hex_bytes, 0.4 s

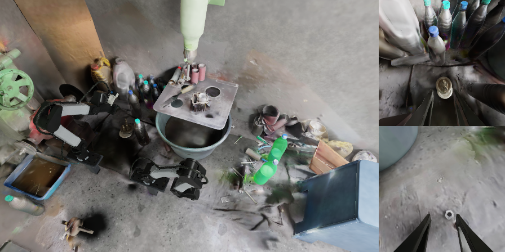R 12 1323 512, 43 76 49, 72 5 -70, 46. L -499 1066 961, 32 69 65, 88 4 -48, 36. Camera 1354, -1 80 60, 100 1 0

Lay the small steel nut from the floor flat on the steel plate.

7C680389A80080080082B800800800800800800999
